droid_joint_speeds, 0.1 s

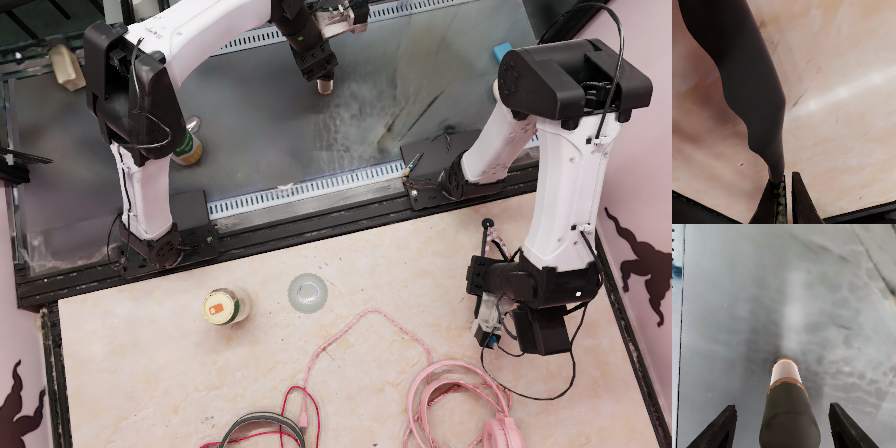R joints 130 124 108 -58 11 31, -285 89 105, -3 33 -95, 99 12 1, 66. L joints -4 80 45 -57 2 21, 201 284 50, -3 -1 -100, -43 -90 2, 8. Camera 147 13 761, -16 4 -99, 23 97 0

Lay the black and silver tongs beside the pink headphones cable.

[-0.05, 0.01, -0.02, 0.00, -0.04, -0.03, 0.30, -0.35, -0.11, -0.24, 0.15, -0.01, -0.28, 0.97]
